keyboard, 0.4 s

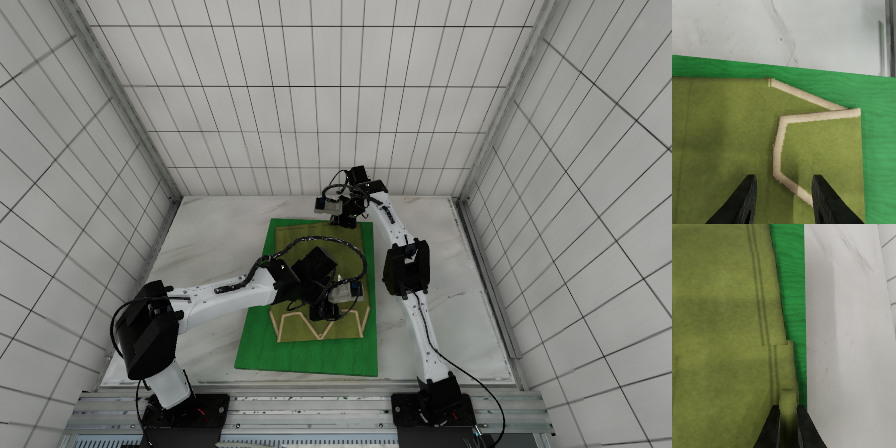R -11 781 647, -56 80 20, 4 -22 97, 11. L 5 760 327, 54 84 4, 6 1 -100, 40. Camera 886, 0 78 63, 100 0 0

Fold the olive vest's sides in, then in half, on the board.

R> x11
